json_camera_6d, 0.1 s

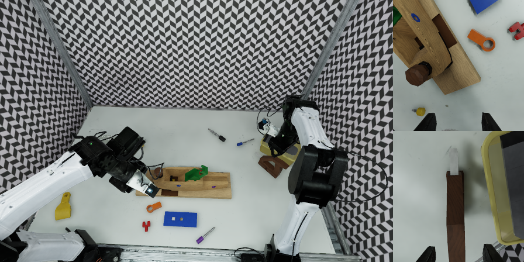R 327 83 830, 1 64 77, 80 -47 38, 46. L -197 166 697, 16 47 87, -55 77 -32, 45. Camera 817, 1 -65 -76
{"right": {"position": [0.327, 0.083, 0.830], "rotation": [-0.604, -0.612, 0.510, 0.797, -0.470, 0.380], "gripper": 0.046}, "left": {"position": [-0.197, 0.166, 0.697], "rotation": [0.820, 0.427, -0.380, -0.550, 0.771, -0.320], "gripper": 0.045}}

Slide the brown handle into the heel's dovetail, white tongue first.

{"right": {"position": [0.326, 0.086, 0.833], "rotation": [-0.608, -0.607, 0.512, 0.794, -0.463, 0.395], "gripper": 0.047}, "left": {"position": [-0.196, 0.166, 0.697], "rotation": [0.820, 0.427, -0.381, -0.550, 0.772, -0.320], "gripper": 0.045}}
